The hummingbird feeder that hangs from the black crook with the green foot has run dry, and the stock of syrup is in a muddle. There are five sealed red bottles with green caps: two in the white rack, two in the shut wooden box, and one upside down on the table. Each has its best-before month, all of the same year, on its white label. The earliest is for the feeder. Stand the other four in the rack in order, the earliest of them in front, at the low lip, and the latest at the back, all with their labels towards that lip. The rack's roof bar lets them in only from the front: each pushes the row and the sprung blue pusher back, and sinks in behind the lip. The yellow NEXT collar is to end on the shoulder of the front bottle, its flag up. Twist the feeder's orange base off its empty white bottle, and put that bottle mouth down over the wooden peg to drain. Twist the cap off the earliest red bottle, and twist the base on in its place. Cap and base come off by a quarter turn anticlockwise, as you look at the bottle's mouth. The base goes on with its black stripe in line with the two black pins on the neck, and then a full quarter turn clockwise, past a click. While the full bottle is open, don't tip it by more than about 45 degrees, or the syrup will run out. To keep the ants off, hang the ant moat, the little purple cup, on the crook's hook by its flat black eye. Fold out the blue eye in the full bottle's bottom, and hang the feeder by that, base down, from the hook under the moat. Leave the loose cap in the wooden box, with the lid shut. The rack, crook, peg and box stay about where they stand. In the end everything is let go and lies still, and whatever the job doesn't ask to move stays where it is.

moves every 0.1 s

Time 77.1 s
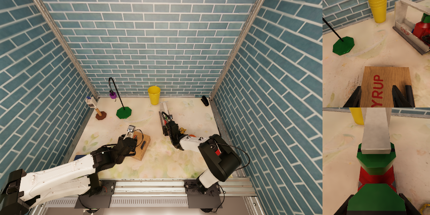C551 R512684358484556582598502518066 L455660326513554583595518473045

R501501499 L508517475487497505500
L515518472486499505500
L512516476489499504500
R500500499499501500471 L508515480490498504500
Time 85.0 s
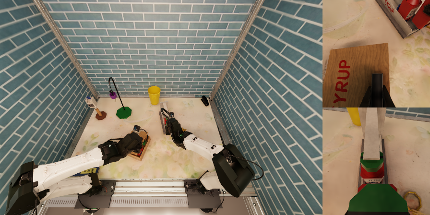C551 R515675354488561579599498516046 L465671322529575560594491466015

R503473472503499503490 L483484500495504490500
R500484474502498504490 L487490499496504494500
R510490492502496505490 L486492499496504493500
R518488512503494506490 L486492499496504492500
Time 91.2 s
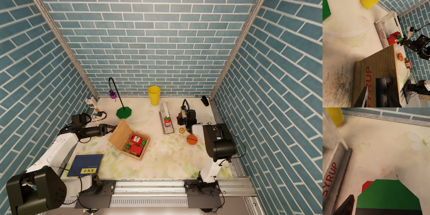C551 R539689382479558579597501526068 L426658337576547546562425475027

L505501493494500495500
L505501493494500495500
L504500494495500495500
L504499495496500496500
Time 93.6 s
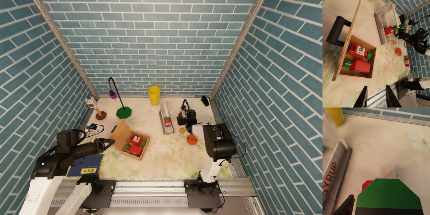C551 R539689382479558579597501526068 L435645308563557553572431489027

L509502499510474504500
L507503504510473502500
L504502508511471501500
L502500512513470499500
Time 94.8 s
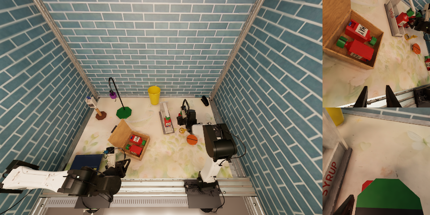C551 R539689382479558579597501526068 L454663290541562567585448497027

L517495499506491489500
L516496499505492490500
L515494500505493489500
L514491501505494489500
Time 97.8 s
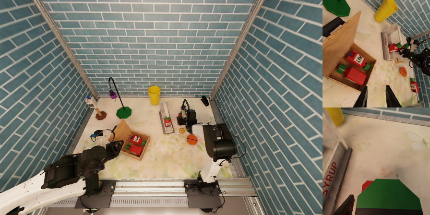C551 R539689382479558579597501526068 L444642309536553577578438506027

L475486502498520506500
L482488496498521504500
L483489494498521502500
L483489492498522500500
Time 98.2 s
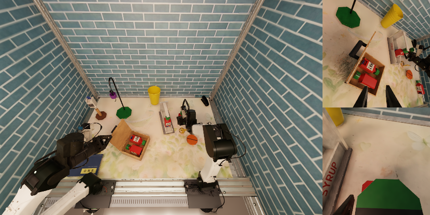C551 R539689382479558579597501526068 L431638312534556575581442507027

L487490491499522498500
L492490489502523496500
L499491490503523495500
L501490491506521494500
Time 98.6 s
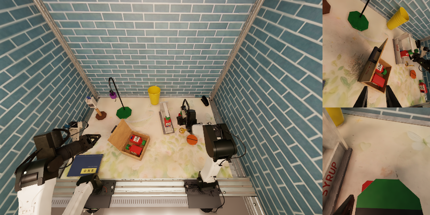C551 R539689382479558579597501526068 L417636312533559573582443509027

L504488492508519495500
L506487494508517495500
L506487496508514495500
L507488498508512495500
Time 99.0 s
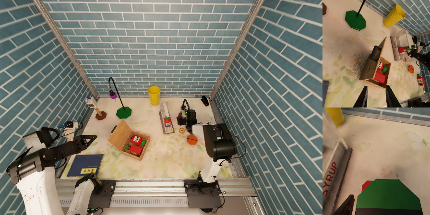C551 R539689382479558579597501526068 L413635310540558571581442501027

L506493499506508496500
L506495500505505497500
L504497502503503498500
L501498503502501498500
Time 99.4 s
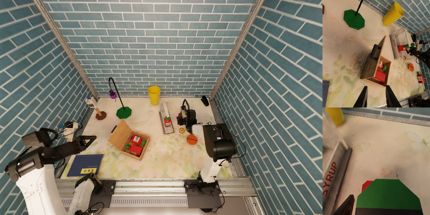C551 R539689382479558579597501526068 L413635310542558570582442499027

L499500503501499499500
L499500504
L500499504
L501497504503501498500
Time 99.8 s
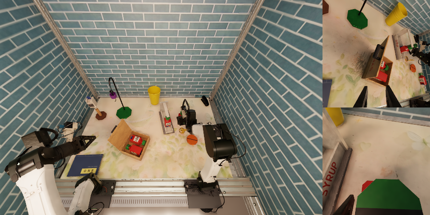C551 R539689382479558579597501526068 L412636310539560570582443502027

L503497504504502497500
L503497504504502497500
L503497504504502497500
L504497503503502497500
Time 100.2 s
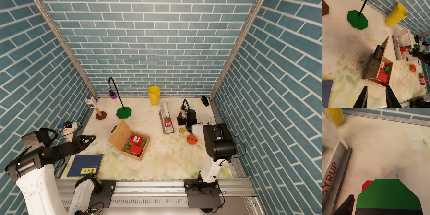C551 R539689382479558579597501526068 L412636310539559571582443501027

L504498502503502497500
L503498501502502497500
L502499501
hold
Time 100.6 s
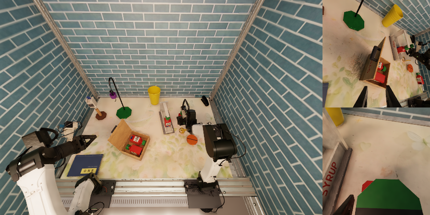C551 R539689382479558579597501526068 L413635311542556571581441499027

hold
hold
hold
hold
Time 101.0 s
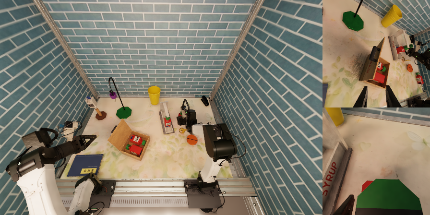C551 R539689382479558579597501526068 L413635311543556571581441498027

hold
R503495487498500500500
R507489473497500500500
R508487468496499500500
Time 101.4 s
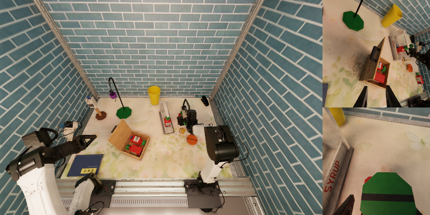C551 R540685379479558579597500526068 L413635311543556571581441498027

R505485461496499500500
R503487457495500500500
R495496450494501500500
R490500448494503500500
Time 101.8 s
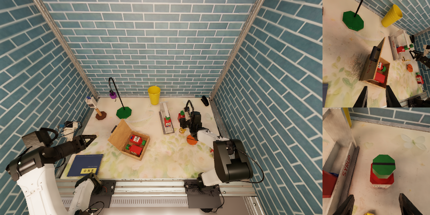C551 R541676368479556580597500526068 L413635311543556571581441498027

R488507456494504500500
R484510459494506500500
R483510462494508500500
R484510466495508500500
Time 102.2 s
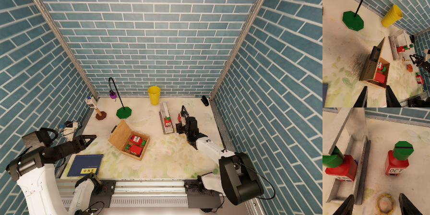C551 R534675357479557579597500525068 L413635311543556571581441498027

R481504477496508501500
R479501488498509501500
R476498493499509501500
R482495499500508501500
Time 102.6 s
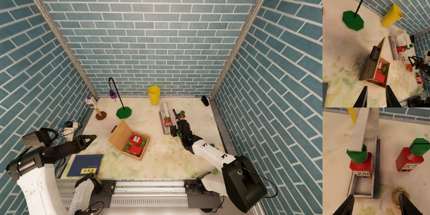C551 R523672352480557580597501523068 L413635311543556571581441498027

R487497505500508501500
R490503506499507500500
R488506505498504500500
R489505504498503500500
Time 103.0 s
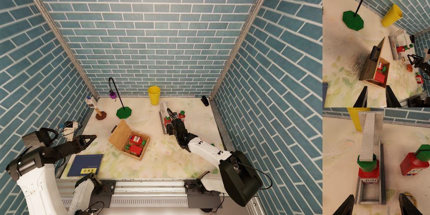C551 R518671354483556581598502520068 L413635311543556571581441498027

R491503503
R492503503
R493505502
R493506501499502499500
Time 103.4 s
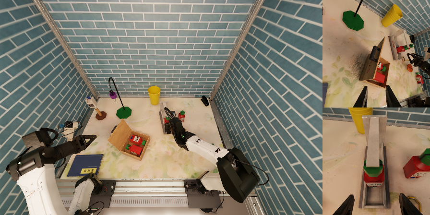C551 R515670355483555582598502519068 L413635311543556571581441498027

R493506501
R494506501
R496504502
R498504501
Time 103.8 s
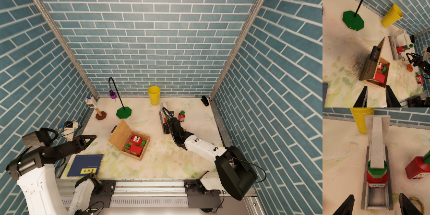C551 R513670355483555582598501519068 L413635311543556571581441498027

R499505500
R500506500
R500506500
R500506500
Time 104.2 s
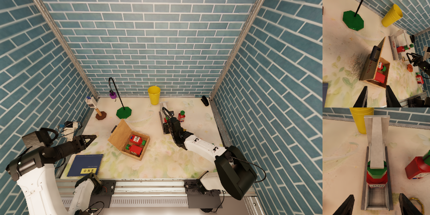C551 R513670356484556582598501519068 L413635311543556571581441498027

R499505500
R499502500
hold
hold
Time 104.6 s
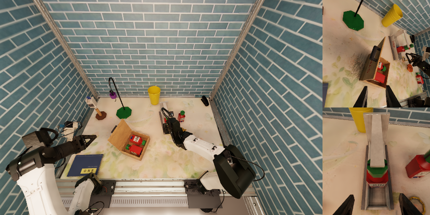C551 R513671355485556581598501518068 L413635311543556571581441498027

hold
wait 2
R500509510
R500518519
R500516518
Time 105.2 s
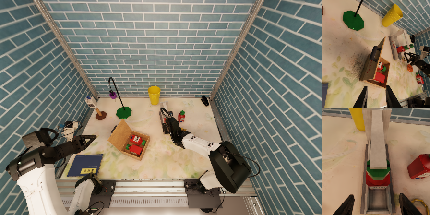C551 R513676358486558580599500517068 L413635311543556571581441498027

R499514519
R496506520504498503500
R494506522504498503500
R496504516503498502500
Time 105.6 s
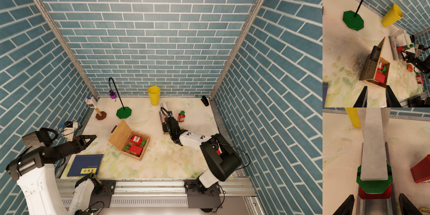C551 R512681363486558580599501516068 L413635311543556571581441498027

R496502514503497502500
R497501513503497502500
R497503513503498501500
R498504511
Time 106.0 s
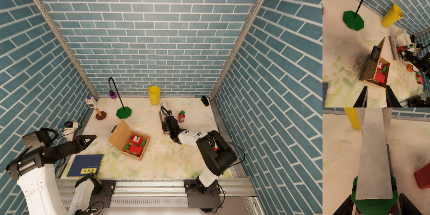C551 R512683366486557581599502517068 L413635311543556571581441498027

R498503510
R498502510502498501500
R499503510
R499503508
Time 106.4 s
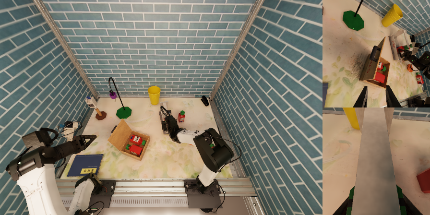C551 R511684368485557581599502517068 L413635311543556571581441498027

R499501506
R499499504
R500498504
R500499503
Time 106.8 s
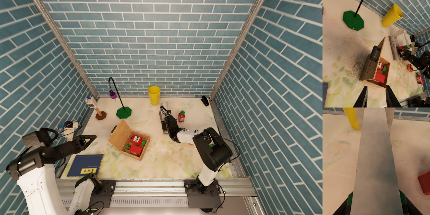C551 R511685369485557581599502517068 L413635311543556571581441498027

R500499503
R500500502
hold
hold
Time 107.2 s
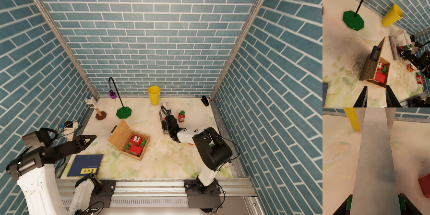C551 R511685369484556581598502518068 L413635311543556571581441498027

hold
hold
R501501499500500500468
R501501499500500499468
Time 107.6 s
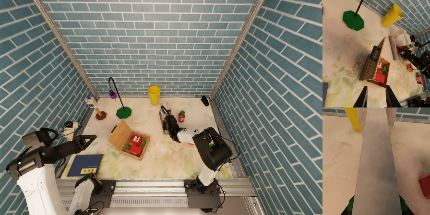C551 R511684369483555582598502519053 L413635311543556571581441498027

R501501499499500499484
R501501499499500499491
R501501499499500500491
R501501499499500499491
R501501499
hold
R501501499
R501501499
R501501499
R501501499
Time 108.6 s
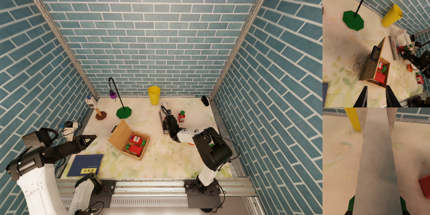C551 R510684370483556581598502519046 L413635311543556571581441498027

R501501499
R501502499
R502501499
R501501499
R501501499
R501501499
R501501499
R501501499
R501502499
R501501499
hold
R501501499
R501501499
R501501499
R501501499
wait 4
R502501490
R502501480501500501490
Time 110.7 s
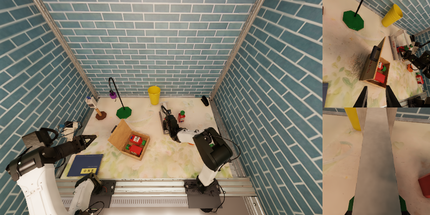C551 R511684369483556581598502519046 L413635311543556571581441498027

R503502473
R505502473
R505499478499502499490
R505497481498502499490
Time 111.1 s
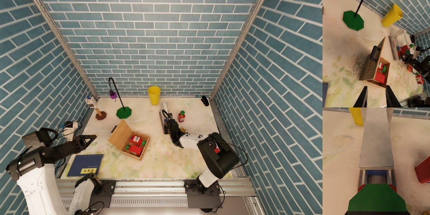C551 R512684361483557580598501520046 L413635311543556571581441498027

R502481490499502499490
R499466499502502501490
R498455501504502502490
R498449498504502502490
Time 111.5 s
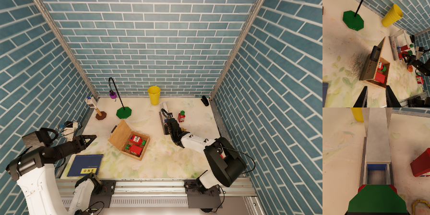C551 R514680357485562577598499520046 L413635311543556571581441498026

R503454486505502502490
R506462478505503502490
R504472483505503503490
R496484477505504504490
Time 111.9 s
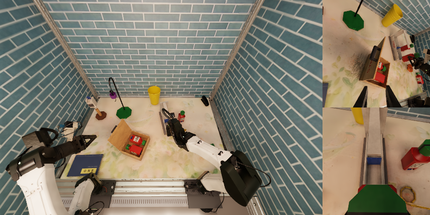C551 R516671350487562577598497519046 L413635311543556571581441498026

R489490472506506505490
R488490477507506506490
R480486482509509508490
R473485488510512509490
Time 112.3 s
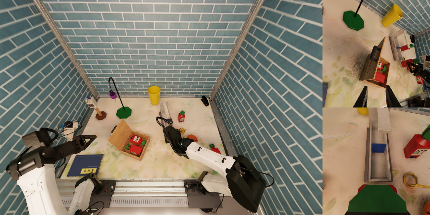C551 R513674339490563577598494518046 L413635311543556571581441498026

R467487487511513509490
R465492484509513509490
R468492485509514510490
R468491483509514510490
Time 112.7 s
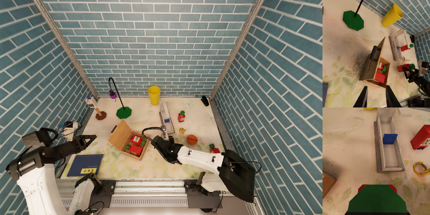C551 R504677330495562578599491513046 L413635311543556571581441498026

R476489491509512510490
R476492489508512510490
R475495485508512509490
R469499480507512508490
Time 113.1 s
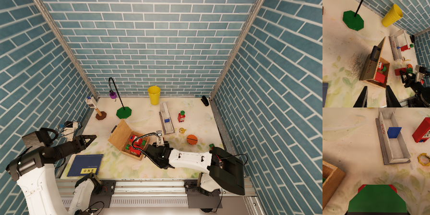C551 R497680323500561579599491507046 L413635311543556571581441498026

R470507484507509509490
R479510493507508510490
R487509500507506510490
R490507503507505510490
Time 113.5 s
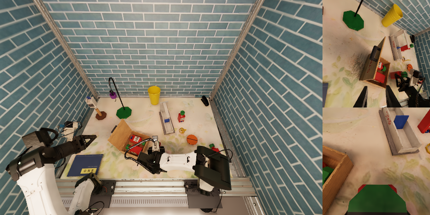C551 R492685319503561579600492503046 L413635311543556571581441498026

R490507503507503509490
R491508503507502508490
R491507503506502507490
R491508502505502507490
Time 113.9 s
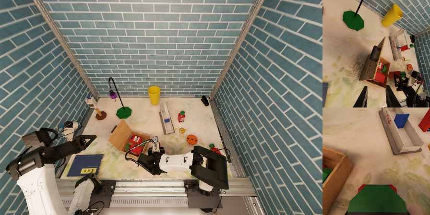C551 R492687320502558581600495501046 L413635311543556571581441498026

R494508500503501504490
R496508498502501503490
R496506500501501503490
R495503502500501504490
R495503501500501504490
R494503501500500504490
R493503500500500504490
R493503500500500504490
R493503500500500504490
R493503500500500504490
